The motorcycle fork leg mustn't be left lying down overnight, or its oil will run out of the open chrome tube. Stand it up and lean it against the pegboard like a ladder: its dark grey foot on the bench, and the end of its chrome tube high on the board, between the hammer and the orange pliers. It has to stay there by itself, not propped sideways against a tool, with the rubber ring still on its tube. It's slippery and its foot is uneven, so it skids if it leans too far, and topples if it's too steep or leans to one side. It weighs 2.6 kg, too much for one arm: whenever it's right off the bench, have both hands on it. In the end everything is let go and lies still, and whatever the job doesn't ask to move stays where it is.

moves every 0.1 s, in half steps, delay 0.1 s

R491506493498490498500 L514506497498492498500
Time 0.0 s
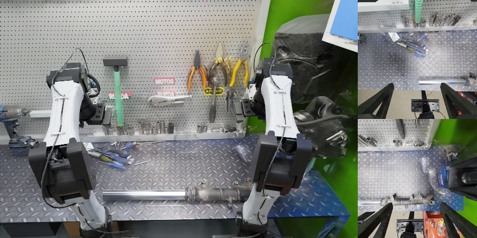C531 R559606418501588548600498501092 L420606412497587549600502502092

R481514487496478496500 L526512496496482496500
R464526474494464494500 L548522493496470494500
R448534465494454494500 L559526488496460494500
R439536460498448494500 L563528486498450494500
R437536458498446496500 L557528486500444494500
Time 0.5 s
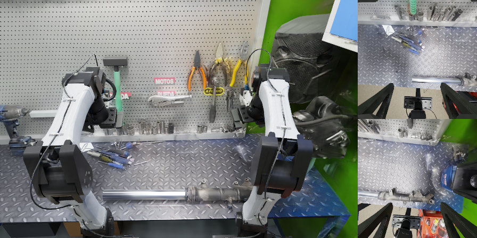C531 R554613413495591542598496520092 L432612411495591542599501511092

R439538462500446496500 L553532488500440494500
R442540468500444496500 L551534489502438494500
R444542470500444496500 L551540491500438494500
R444544472500444496500 L550548493498438494500
R446546472500444496500 L550552495496440494500
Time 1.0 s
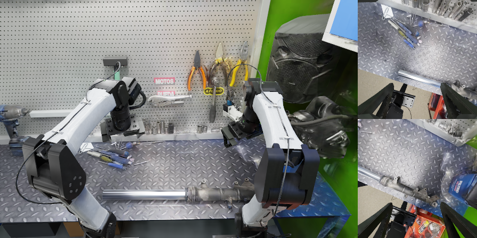C531 R544623405486593533586494551092 L447620408486592536592499539092

R448548471498446496500 L552552492498442494500
R450550471498446496500 L552554492498442494500
R452552473498446496500 L552556492498442494500
R454554473500446498500 L550560493498444494500
R456556475500446498500 L550564493498446494500
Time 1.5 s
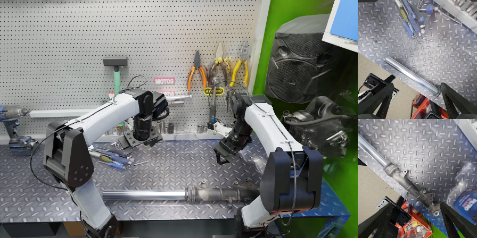C531 R536634400481596523566495575092 L458631406480594526579500562092

R458558475498446498500 L550566495499446492500
R460560477496444498500 L550568495499446492500
R464562478496446498500 L548572493497448492500
R469562480496448498500 L544572493495452490500
R475546486496460500500 L530554492495462492500
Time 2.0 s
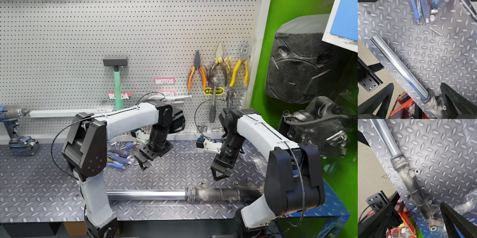C531 R530647395479597513538496592092 L468644405476595517557500582092

R479538489496466500500 L522546493496468494500
R482534493498468502500 L520542495498472494500
R483536491496470502500 L518544495496476496500
R485532491498474502500 L513540491496480496500
R483524493498478502500 L514532493498484496500
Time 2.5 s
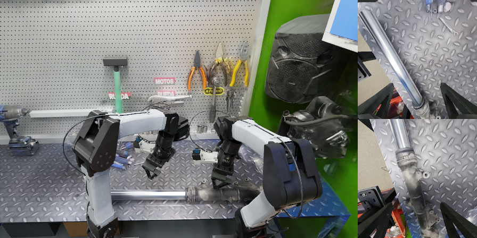C531 R528655394480598505519498598092 L471653404476596511541500591092

R485520493498478502500 L510526493496484496500
R488520495496478502500 L508526495496482496500
R490520495496476502500 L508526495496482496500
R490520497496474502500 L506526496496480496500
R488518497498474502500 L504526498496480496500
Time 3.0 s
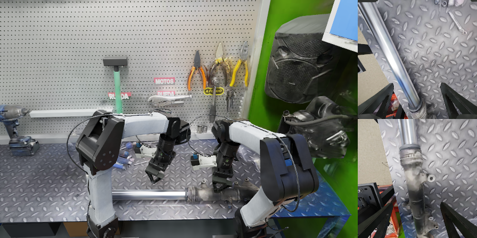C531 R528658393481598501507501600092 L473657403477597507533501595092

R488514497498482504500 L504520498496486498500
R490508495500488504500 L502514498496490498500
R490504497500492504500 L500510498498494500500
R490504497500494504500 L500508500
R490504497500496504500 L500508500
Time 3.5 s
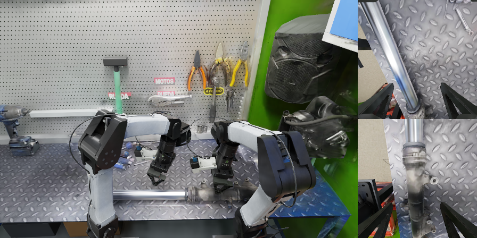C531 R528660393482598498500502600092 L473659403478597505527501596092

R490504497 L500508500
R492502497 L500506500
R494500498 L500504500
R496500498
hold
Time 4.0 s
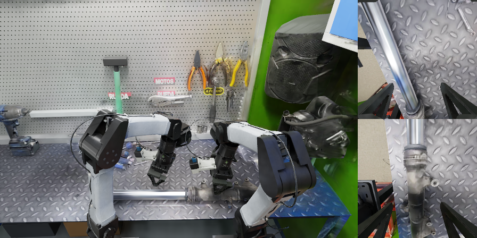C531 R527660393480598498498502600092 L473660403477597504526502596092

hold
hold
hold
R502528498
R506558494 L500502500
R509574485 L502502500
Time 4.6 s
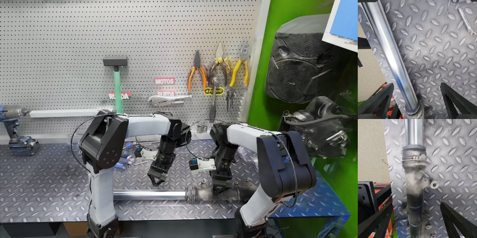C531 R526663393479598500498500600092 L473660403477597504526502597092

R509576487 L502504498
R507576491 L504504498
R507558491494500498500 L504504498
R507538491494502498500 L506504498500502500500
R506516498 L506506496
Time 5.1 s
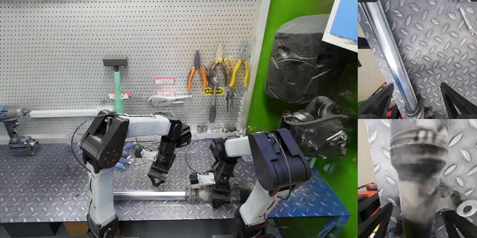C531 R527678391480598499497501600092 L473661403477597504526502597092

R504506500 L506506496
R504502500498502500460 L506504496
R504500500498502500460 L506500498
R506492498498512498460 L504500498
R506486496498520496460 L504500498
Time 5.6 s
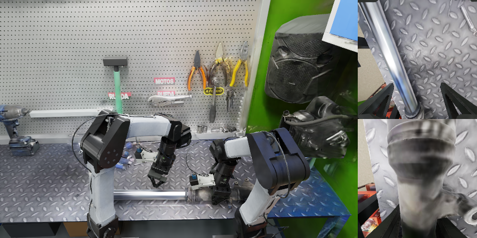C531 R527679392479598499497500600050 L473662403477597504525502597092

R505484492498536496460 L504498498
R505480490498550496460 L504498498
R505482490500554496460 L504524498
R504482496502552498490 L504548500
R504482504504538498490 L500544496
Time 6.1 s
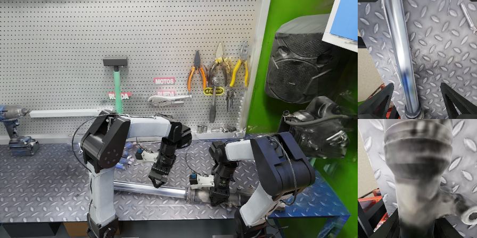C531 R527679388480598500515503599047 L474664403478597505526501597092

R505482512506526496490 L495542492
R507482516506516496490 L498536496
R507482518508510495490 L498536496
R507482520508508497490 L498532496
R507482520510508497490 L500526498
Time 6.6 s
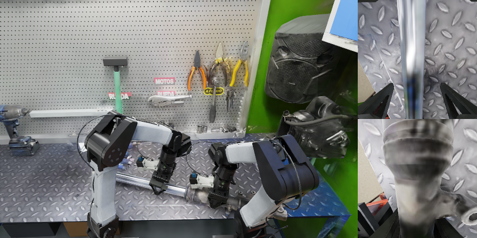C531 R526679387481598500525505597047 L474674403478597504526501597092

R505482520510508497490 L500516498
R503482520508506497490 L498514496498502500494
R501484520508504499490 L500516498500502500494
R497486520508502501490 L500518498
R495486518508500501490 L498518498
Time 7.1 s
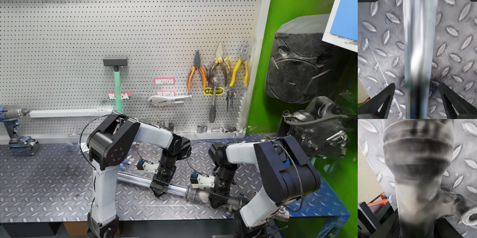C531 R528678386483599500528505596047 L474677403478597505526501597087

R495486518506500502490 L498512498498502502460
R493488517506500504490 L498504498498502502460
R493488517506500504490 L500500498498502500460
R491490515504500504490 L500500500500502500460
R491490515504500504490 L500500498498502500464
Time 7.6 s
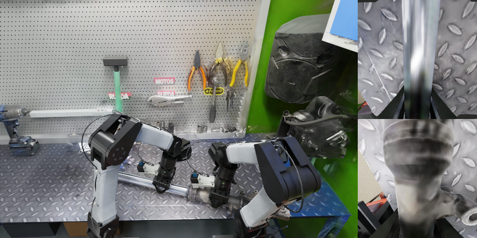C531 R528678387485599501528503596047 L474679403478597505527501596036

R491490513504502506490 L498498498500498500465
R491490511504502506490 L500498498500498500465
R491490511502502506490
R491490511502502506490
R491490511502502506490
R495476510504504504490 L501476510502502502490
R501460510506506502490 L501452522506506502490
R494436528516512505490 L499414550518512505490
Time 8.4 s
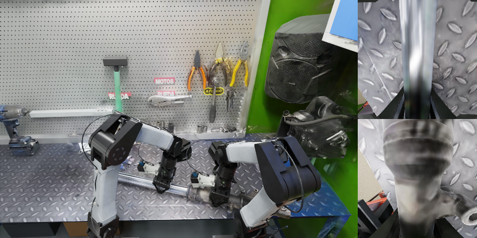C531 R529676387486599500527504596047 L474677403477597504527503596036

R487418545529518508490 L499386576528518506490
R480420554535520510490 L496380586536520506490
R476428556535520510490 L494386585536520504490
R473438550531518510490 L489396575532520504490
R478456538525514510490 L492420557524516504490
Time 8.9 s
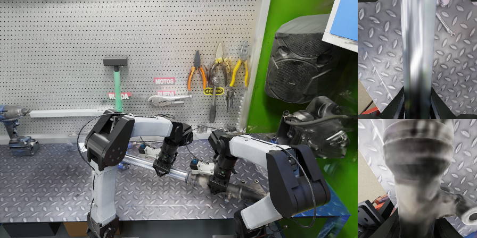C531 R527665393484598515535492593047 L474663413474595518536492593036

R477454542527516510490 L492412559528516504490
R473446546533516510490 L490402563532518504490
R470436554537518512490 L487386573536520506490
R475442550535514510490 L490394561534516504490
R475438552535514510490 L492390561536516504490
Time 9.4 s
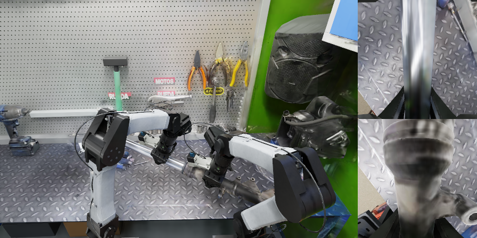C531 R523660398482595526544485588047 L472654422472591530544484588036

R473434552537516510490 L492384559536518506490
R470428558541518511490 L490370565539520507490
R478432554539514509490 L492380557536518506490
R478426556541514509490 L494374553538518503490
R478422558543516509490 L494368553538518505490
